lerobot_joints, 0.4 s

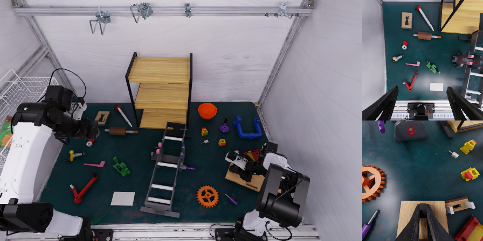R joints -25 88 45 -43 -41 -89, 272 -310 53, 34 56 -75, 90 -44 7, 13. L joints -2 84 103 -84 0 -2, 303 298 295, 42 0 -91, -1 -100 0, 92. Camera -139 -67 873, 66 0 -75, -1 -100 0
{"right_j1.pos": -25.1, "right_j2.pos": 88.2, "right_j3.pos": 45.4, "right_j4.pos": -42.6, "right_j5.pos": -40.8, "right_j6.pos": -89.4, "right_grip.pos": 14, "left_j1.pos": -2.0, "left_j2.pos": 83.8, "left_j3.pos": 103.0, "left_j4.pos": -84.4, "left_j5.pos": -0.5, "left_j6.pos": -1.6, "left_grip.pos": 100}

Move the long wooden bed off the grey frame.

{"right_j1.pos": -25.5, "right_j2.pos": 93.2, "right_j3.pos": 41.4, "right_j4.pos": -40.3, "right_j5.pos": -45.4, "right_j6.pos": -91.4, "right_grip.pos": 0, "left_j1.pos": -2.0, "left_j2.pos": 83.8, "left_j3.pos": 103.0, "left_j4.pos": -84.4, "left_j5.pos": -0.5, "left_j6.pos": -1.6, "left_grip.pos": 100}
